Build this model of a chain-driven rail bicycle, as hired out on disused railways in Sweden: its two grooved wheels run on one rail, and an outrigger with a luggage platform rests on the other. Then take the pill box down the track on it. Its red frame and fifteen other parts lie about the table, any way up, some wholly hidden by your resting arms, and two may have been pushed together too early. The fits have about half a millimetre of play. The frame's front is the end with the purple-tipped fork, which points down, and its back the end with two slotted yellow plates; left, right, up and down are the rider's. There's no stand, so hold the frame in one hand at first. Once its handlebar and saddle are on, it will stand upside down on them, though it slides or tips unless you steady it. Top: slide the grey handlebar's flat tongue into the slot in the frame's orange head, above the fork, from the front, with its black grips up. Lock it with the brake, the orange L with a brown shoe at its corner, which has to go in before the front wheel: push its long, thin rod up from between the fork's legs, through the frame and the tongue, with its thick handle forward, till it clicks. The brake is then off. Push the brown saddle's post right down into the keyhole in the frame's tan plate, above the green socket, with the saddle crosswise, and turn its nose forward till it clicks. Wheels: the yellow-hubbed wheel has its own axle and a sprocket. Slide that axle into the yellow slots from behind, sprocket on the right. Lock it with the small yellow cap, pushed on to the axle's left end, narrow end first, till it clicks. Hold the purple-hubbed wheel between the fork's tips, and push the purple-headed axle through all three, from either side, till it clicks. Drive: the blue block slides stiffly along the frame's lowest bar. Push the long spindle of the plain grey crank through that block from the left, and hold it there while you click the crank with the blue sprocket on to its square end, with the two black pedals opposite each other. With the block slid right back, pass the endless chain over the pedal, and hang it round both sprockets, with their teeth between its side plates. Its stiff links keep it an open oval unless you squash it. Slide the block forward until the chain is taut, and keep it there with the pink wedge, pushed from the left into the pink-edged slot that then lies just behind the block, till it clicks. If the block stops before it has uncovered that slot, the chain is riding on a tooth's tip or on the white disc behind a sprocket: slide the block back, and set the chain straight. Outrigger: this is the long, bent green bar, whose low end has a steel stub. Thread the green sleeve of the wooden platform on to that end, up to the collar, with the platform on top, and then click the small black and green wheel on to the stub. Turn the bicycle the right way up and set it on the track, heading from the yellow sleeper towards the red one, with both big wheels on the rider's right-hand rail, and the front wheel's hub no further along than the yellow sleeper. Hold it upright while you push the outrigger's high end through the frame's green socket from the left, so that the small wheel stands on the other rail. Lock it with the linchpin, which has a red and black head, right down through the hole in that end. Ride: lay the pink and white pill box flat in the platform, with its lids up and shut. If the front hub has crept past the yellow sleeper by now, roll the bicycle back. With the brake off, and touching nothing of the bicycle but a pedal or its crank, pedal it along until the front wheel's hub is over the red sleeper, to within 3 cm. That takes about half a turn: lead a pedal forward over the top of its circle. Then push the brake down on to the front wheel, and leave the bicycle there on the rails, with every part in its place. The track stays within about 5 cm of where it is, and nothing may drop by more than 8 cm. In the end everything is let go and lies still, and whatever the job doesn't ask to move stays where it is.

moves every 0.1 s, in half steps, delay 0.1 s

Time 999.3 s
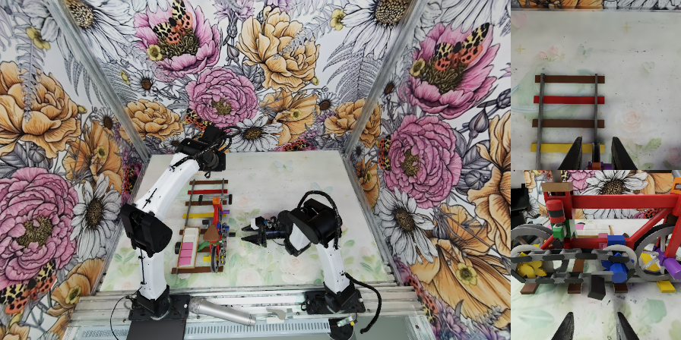C550 R493705334401511495495500600035 L467663389498585552600500502025

hold
L503502497
L503502497
hold
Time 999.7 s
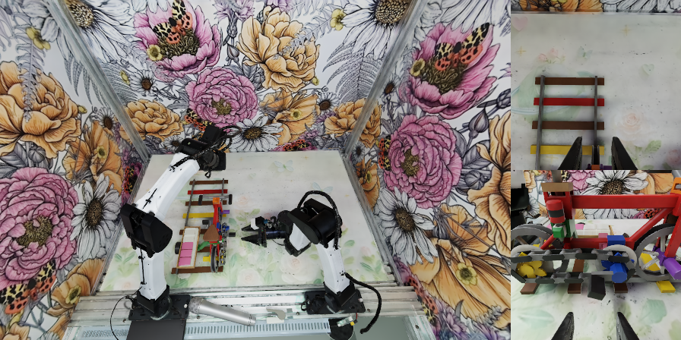C550 R493705334401511495495500600035 L467663390498585553600500502025

hold
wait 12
R492500500
R483500498
R465502499
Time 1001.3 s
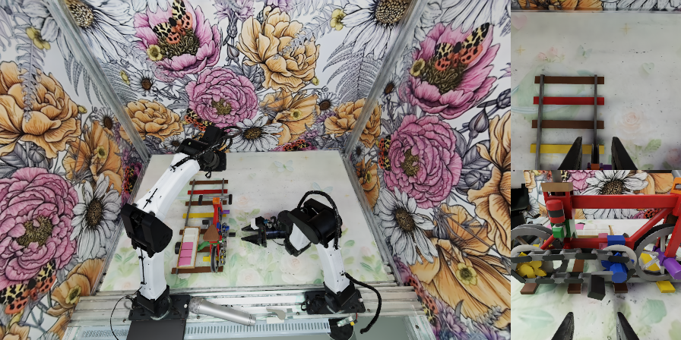C550 R492705334401511495495500600035 L467663389498585552600501502025

R451504500500502500500
R446506498498502501494
R450508499496504499494
R466504503496506499492
